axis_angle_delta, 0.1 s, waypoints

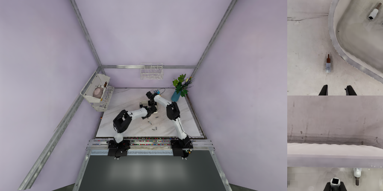R 426 -42 36, 18 -3 -98, 4 -100 4, 10. L 285 59 65, 40 17 -90, 49 -87 5, 24. Camera -127 70 919, 63 0 -77, 0 -100 0

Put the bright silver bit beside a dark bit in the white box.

right position: 0.7 0.0 -1.1; rotation: 0.81 0.16 0.56 1.5; gripper: 0.0
left position: 0.0 0.9 -1.9; rotation: 0.99 -0.01 0.13 3.9; gripper: 2.4
